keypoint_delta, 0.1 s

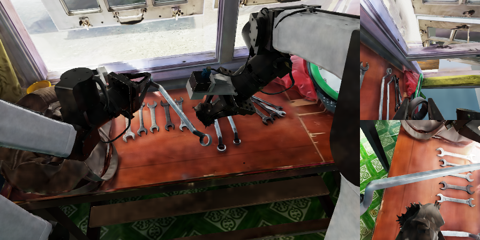R 39 411 385, -65 76 1, -24 -21 95, 24. L -107 392 483, 58 13 81, 16 -99 5, 24. Camera 558, -4 75 66, 100 6 0

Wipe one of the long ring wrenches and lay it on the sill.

R515480489494496524507507480 L500500500496524499504476501
